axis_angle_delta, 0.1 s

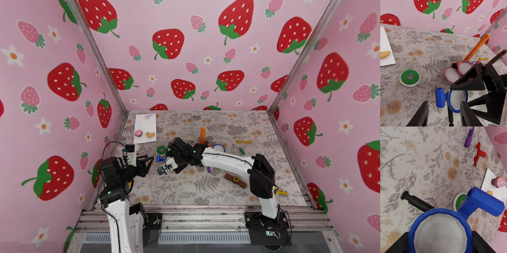R 248 167 142, 25 55 -80, 70 47 54, 69. L 228 263 223, 79 -51 -35, -38 -85 37, 39. Camera -118 62 886, 63 0 -78, -1 -100 -1

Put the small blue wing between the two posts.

right position: 0.0 -0.1 3.6; rotation: 0.51 -0.85 0.14 3.6; gripper: 2.8
left position: 0.6 -0.8 0.1; rotation: -0.80 -0.57 0.20 7.0; gripper: 3.9
